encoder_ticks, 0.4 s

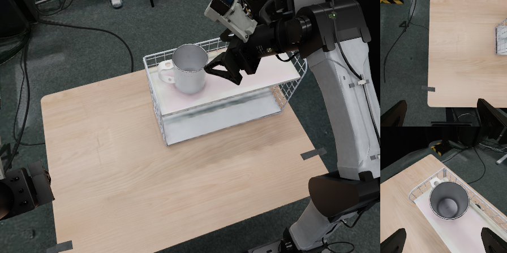R joints -3 103 126 -75 -37 -38, 414 -151 363, 52 58 -63, 74 -67 0, 92. L joints 13 78 103 -86 6 10, 273 276 324, 48 0 -87, 3 -100 1, 91. Camera 59 30 812, 42 -14 -90, -32 -95 0
2013,3223,3479,1191,1627,1613,92,2197,2932,3214,1065,2118,2163,91

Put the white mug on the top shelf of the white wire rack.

1987,3194,3435,1205,1606,1601,92,2197,2932,3214,1065,2118,2163,92
